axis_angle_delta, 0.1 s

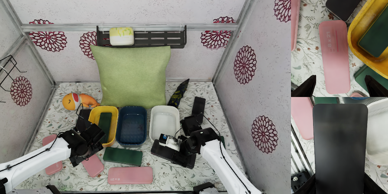R 176 -209 129, 12 31 -94, 93 -37 -1, 70. L 207 202 91, 27 17 -95, 57 -82 2, 86. Camera -108 -69 878, 64 -1 -77, -2 -100 0

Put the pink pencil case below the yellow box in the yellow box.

right position: 0.0 0.0 0.0; rotation: 0.23 -0.97 0.01 0.1; gripper: 2.9
left position: -0.6 0.9 -1.2; rotation: 0.39 -0.01 0.92 3.7; gripper: 8.6
